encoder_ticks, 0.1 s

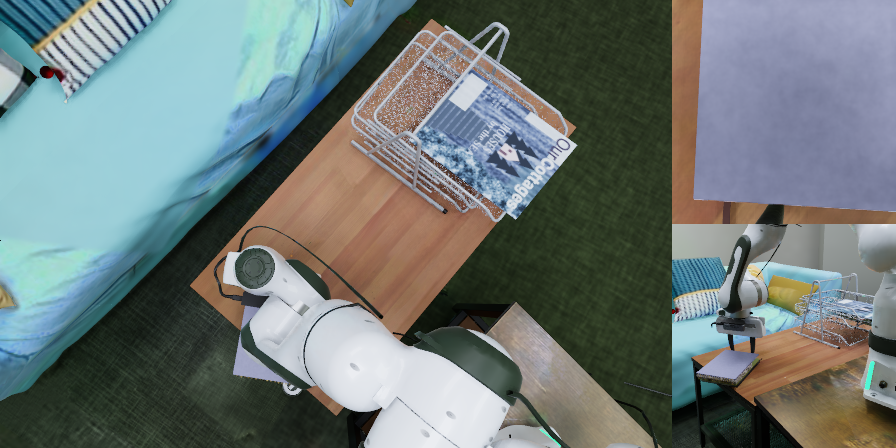R joints 10 48 -1 -108 2 158 -74, 594 91 23, 0 0 -100, 80 60 0, 76. Camera 456 31 1168, 12 -10 -99, -70 -71 -1
2158,2590,2040,821,2067,3847,1201,76

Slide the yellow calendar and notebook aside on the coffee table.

2171,2589,2039,807,2063,3853,1211,76
